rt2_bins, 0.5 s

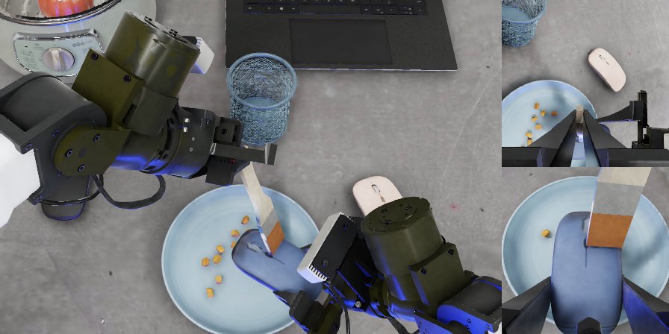R 254 -73 63, 37 60 -71, 85 -53 0, 56. L 324 -9 199, 32 -57 -76, -42 -80 43, 4. Camera 5 3 727, 51 -4 -86, -1 -100 3

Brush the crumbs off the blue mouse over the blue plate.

0 128 128 128 128 128 128 128 141 149 123 128 128 127 255
